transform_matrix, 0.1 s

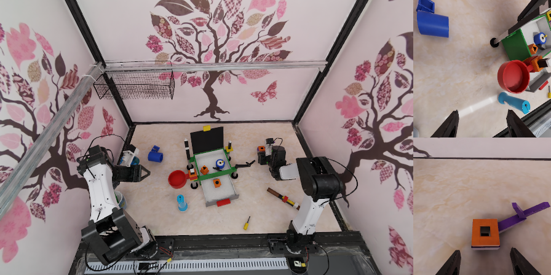R 456 -284 42, 85 5 -52, 6 -100 0, 61. L 252 335 205, 40 -46 -79, -24 -89 40, 54. Camera -125 60 888, 64 -1 -77, -3 -100 -1
right matrix: 0.523 0.057 0.850 0.456 0.032 -0.998 0.047 -0.284 0.852 0.003 -0.524 0.042; gripper: 0.061
left matrix: 0.884 -0.240 0.400 0.252 -0.030 -0.885 -0.464 0.335 0.466 0.399 -0.790 0.205; gripper: 0.054

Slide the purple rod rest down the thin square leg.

right matrix: 0.499 0.057 0.865 0.472 0.032 -0.998 0.047 -0.283 0.866 0.005 -0.500 0.041; gripper: 0.062
left matrix: 0.885 -0.241 0.400 0.252 -0.031 -0.885 -0.464 0.335 0.465 0.398 -0.791 0.205
